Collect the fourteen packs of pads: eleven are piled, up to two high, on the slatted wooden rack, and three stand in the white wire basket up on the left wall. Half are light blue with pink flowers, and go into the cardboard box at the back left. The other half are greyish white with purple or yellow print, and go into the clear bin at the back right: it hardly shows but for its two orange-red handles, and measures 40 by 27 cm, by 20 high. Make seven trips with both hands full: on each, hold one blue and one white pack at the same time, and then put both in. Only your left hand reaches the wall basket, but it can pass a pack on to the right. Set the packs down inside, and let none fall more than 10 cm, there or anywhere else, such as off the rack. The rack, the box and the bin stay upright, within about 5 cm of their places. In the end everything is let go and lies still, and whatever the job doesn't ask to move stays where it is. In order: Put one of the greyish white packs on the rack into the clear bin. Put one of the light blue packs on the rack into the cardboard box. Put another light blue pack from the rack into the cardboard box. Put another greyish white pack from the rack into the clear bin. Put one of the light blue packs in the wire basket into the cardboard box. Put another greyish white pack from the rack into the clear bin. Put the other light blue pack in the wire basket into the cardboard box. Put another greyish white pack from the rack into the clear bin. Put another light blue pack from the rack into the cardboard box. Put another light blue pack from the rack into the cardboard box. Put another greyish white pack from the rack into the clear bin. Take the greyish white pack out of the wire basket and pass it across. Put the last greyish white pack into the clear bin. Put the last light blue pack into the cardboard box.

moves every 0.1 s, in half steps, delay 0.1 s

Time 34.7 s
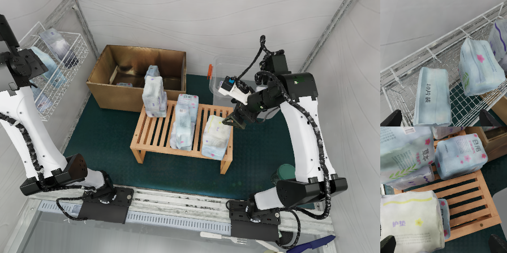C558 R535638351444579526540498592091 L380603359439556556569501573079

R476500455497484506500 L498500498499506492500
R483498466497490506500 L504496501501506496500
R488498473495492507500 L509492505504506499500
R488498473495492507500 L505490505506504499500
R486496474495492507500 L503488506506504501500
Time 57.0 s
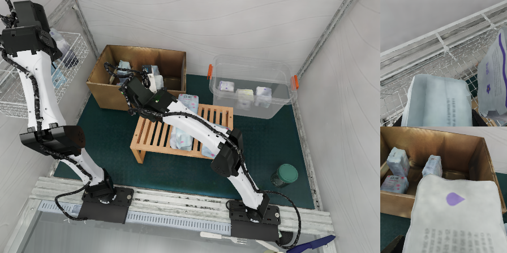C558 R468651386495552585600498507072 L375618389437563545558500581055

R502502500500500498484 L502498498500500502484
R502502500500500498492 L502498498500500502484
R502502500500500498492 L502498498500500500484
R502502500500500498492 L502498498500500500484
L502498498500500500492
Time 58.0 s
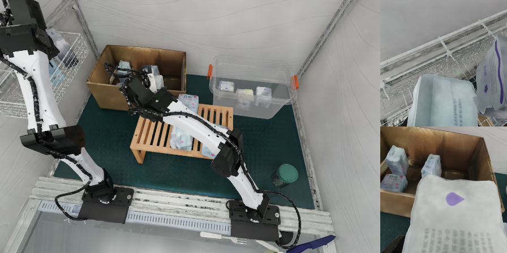C558 R468651386496553585600496507071 L375612387436560548558497582045

R506458499508502503490 L504440455505498522490
R512446502513502504490 L508430453508500527490
R517440504515502506490 L510420452512500529490
R519440506515502508490 L506418457514500528490
R521436505517502510490 L502432471514500526490
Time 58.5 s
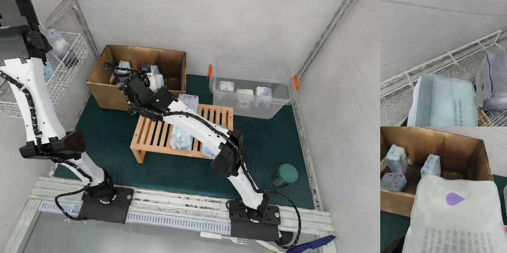C558 R469650386496553585599493509071 L378600379431550552559498581045

R525428505518502512490 L506442487513502522490
R527426504518502514490 L510454497513504520490
R523426507518502514490 L513460504510504517490
R521428505516502516490 L509466507508502515490
R517430504516502516490 L507466509510502513490
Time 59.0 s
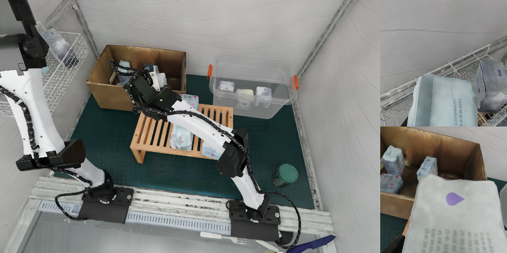C558 R472649387496551586599491510071 L381592375428539557562498579045

R516436502514502514490 L507468505510502513490
R514436500514502514490 L506468503510502511490
R516436500514502514490 L508470501510502511490
R516438500514500514490 L506472503508500511490
R514438500514502516490 L503478506507500509490
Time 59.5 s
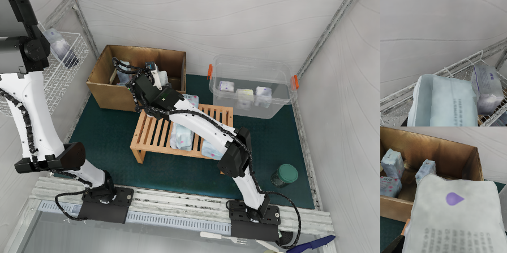C558 R473648388496550587599490510071 L383588375428534560564498577045

R510436499514502516490 L499484504505498507490
R508438497512502517490 L497490506503498506490
R508440497512500517490 L497490506
R508440497512502517490 L497492506
R508446497510502515490 L497492506
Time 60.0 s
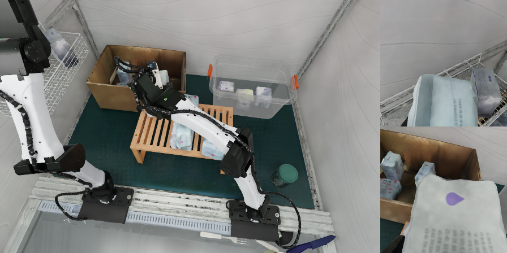C558 R474646388495548588599492510071 L383587374427531561564498577045

R504462499508502511490 L499492506
R500482500505502505490 L499496506
R498496502 L501498504
L501500504
L501502504
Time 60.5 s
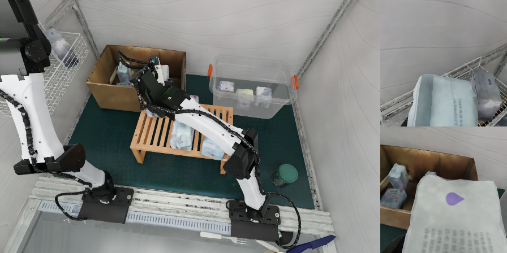C558 R475639388493544590600497509071 L383585375426529561563498577045

L501502504
L501502504
hold
hold
hold
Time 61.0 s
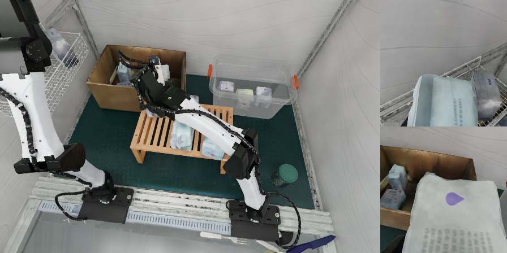C558 R475639388494544590600497509071 L383586376426530561563499577045

L499498496
L499498496
R498504500
R498506500
R498506500
R500506502
R490506497506496499490
R479508493514492500490
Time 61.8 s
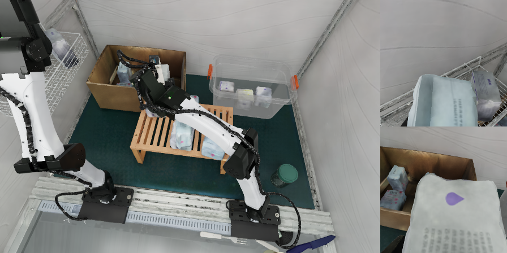C558 R475639388493543590600498508071 L383586376426530561563499577045

R470510488512492500490
R467496480510494501490
R469472482503500504490
R476478487494506501490
R485516496483508496490
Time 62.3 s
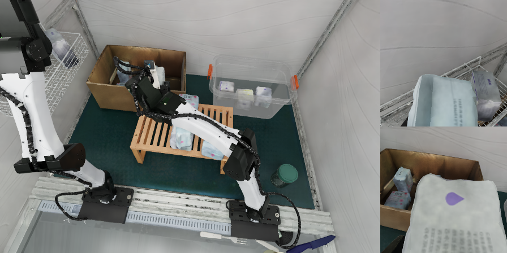C558 R470639387491538592600500510071 L383586376426530561563499577045

R497572496472506486490
R501608492467502480490
R503608492467500480484
R501578492476498487484
R501560490480496489484
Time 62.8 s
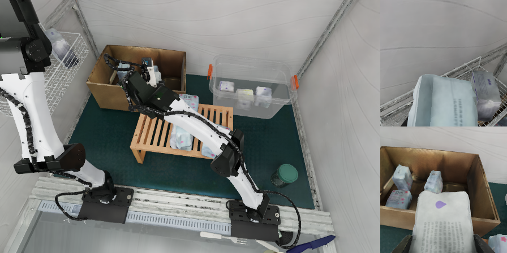C558 R468641388495545589600502505055 L383586375426529561563499577045

R499560490482494486484
R497560492482494486492
R497560492482494486538
R497560492482494486538
R497552494486494488524
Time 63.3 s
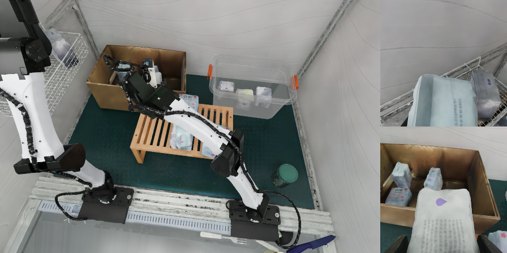C558 R468644387495548588600501505079 L383586375426529561564499577045

R500530498493498493500
R502510500
R502496502
R503470490508500501500
R503446475512500502500
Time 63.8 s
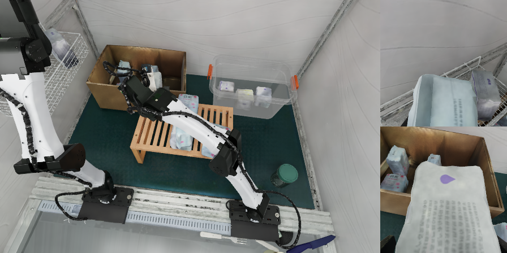C558 R468650386496553584600496507091 L383586375427529561564499577045

R503414459525498505500
R507380445537496507500
R508372438544490512500
R509368446547488518500
R511388464535496520500
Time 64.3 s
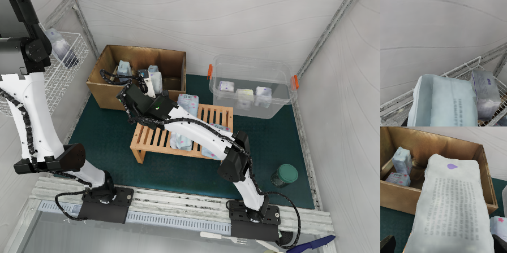C558 R468646378493547588599492512091 L383586375427529561564499577045

R507408477524504517500
R504432481513508510500
R507444477505510507500
R507452479503510506500
R506470483498512500500
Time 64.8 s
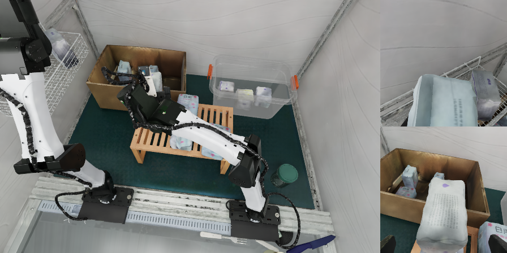C558 R469634374490538592599497512091 L383586375427529561564499577045

R502488486493512495500
R501494490495510495500
R507498489497508494500
R512496486499506494500
R509486489
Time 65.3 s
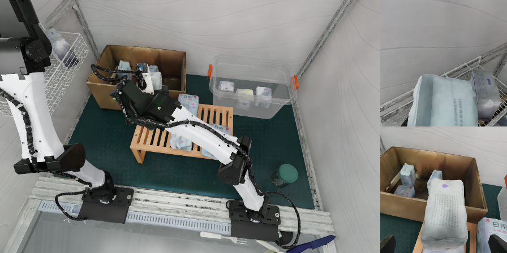C558 R469633373494543590600496508091 L383586375427529561564499577045

R505482491506504501500
R503482492506504501500
R501484494506502503500
R501486496
R502488500
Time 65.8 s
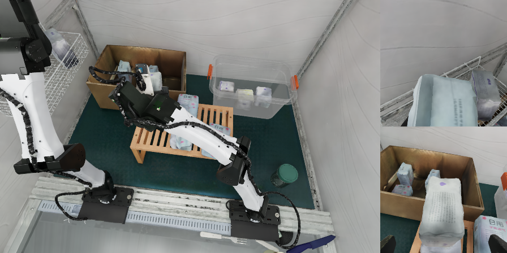C558 R469633372496542591600495507091 L383586375427529561564499577045

R502490500
R502492500
R502492500
R504490497
R504486497
